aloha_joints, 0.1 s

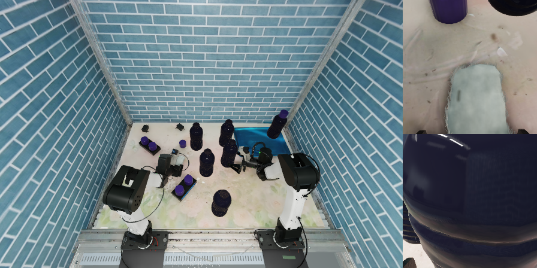R joints 5 117 42 58 -63 -16, 387 -121 79, 35 93 -14, 94 -35 -1, 93. L joints -13 99 32 25 5 5, 379 200 16, 70 -26 -66, -34 -94 1, 72. Camera -115 70 882, 65 -2 -76, -1 -100 2
[-0.225, 1.723, 0.561, 0.439, 0.083, 0.079, 0.76, 0.082, 2.045, 0.725, 1.009, -1.105, -0.285, 0.99]

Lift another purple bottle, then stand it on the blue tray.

[-0.236, 1.752, 0.593, 0.482, 0.082, 0.077, 0.77, 0.099, 2.080, 0.760, 1.044, -1.077, -0.254, 1.00]
